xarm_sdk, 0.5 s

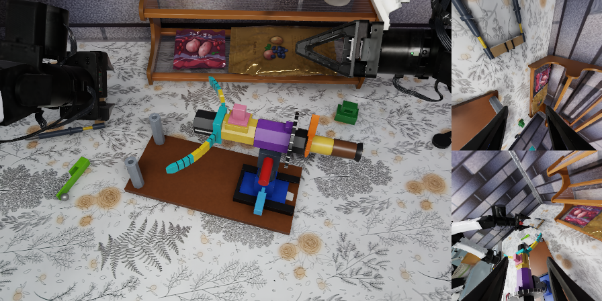R 373 -122 274, 31 93 -20, 72 -36 -59, 60. L 436 199 144, 70 -21 -69, 70 -3 72, 60. Camera -30 4 590, 59 -2 -81, -2 -100 1
right.set_servo_cartesian([373.3, -122.4, 273.9, -108.3, -51.4, -3.8])
right.set_gripper_position(537)
left.set_servo_cartesian([436.0, 198.8, 143.6, 133.7, 7.3, 79.9])
left.set_gripper_position(540)

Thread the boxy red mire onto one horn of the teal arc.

right.set_servo_cartesian([368.6, -124.5, 279.2, -106.8, -52.1, -4.6])
right.set_gripper_position(534)
left.set_servo_cartesian([435.4, 204.2, 138.8, 135.3, 6.8, 80.9])
left.set_gripper_position(544)
